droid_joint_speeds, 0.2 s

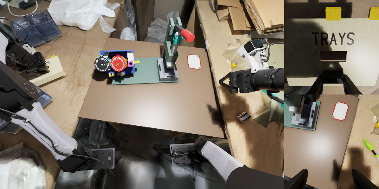R joints -38 68 74 -72 -22 -43, 240 -334 228, 52 8 -85, 16 -99 0, 77. L joints 31 131 123 -73 1 4, 413 476 88, 12 6 -99, 45 -89 0, 34. Camera 32 10 599, 41 -4 -91, -6 -100 1

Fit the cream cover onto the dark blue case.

[0.00, 0.00, 0.00, 0.00, 0.00, 0.00, 0.16, -0.09, -0.05, 0.12, -0.18, -0.06, -0.10, 1.00]
